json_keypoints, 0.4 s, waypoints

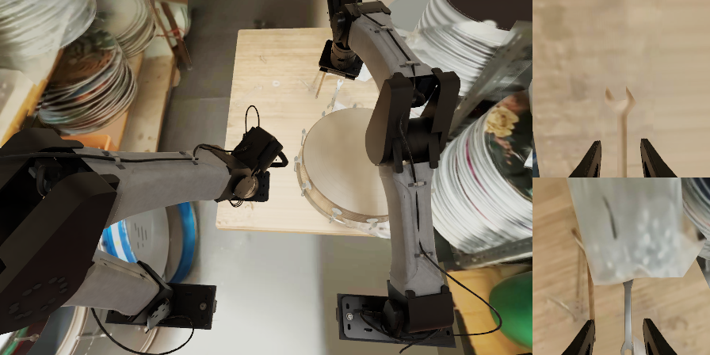R 602 -150 75, 46 -12 -88, -32 -95 -3, 45. L 266 73 15, 35 -2 -94, -2 -100 1, 37. Camera 5 -1 603, 44 6 -90, 6 -100 -3
{"right": {"points": [546.0, -134.9, 180.4, 612.1, -118.9, 76.3, 591.2, -180.8, 74.0]}, "left": {"points": [224.4, 74.8, 127.1, 265.5, 43.9, 14.9, 266.4, 101.2, 14.1]}}

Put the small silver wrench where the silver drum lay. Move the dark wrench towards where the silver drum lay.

{"right": {"points": [549.2, -138.7, 157.8, 610.7, -120.8, 51.0, 589.6, -183.2, 48.8]}, "left": {"points": [219.2, 79.0, 180.6, 270.8, 42.8, 74.3, 270.9, 101.1, 70.6]}}
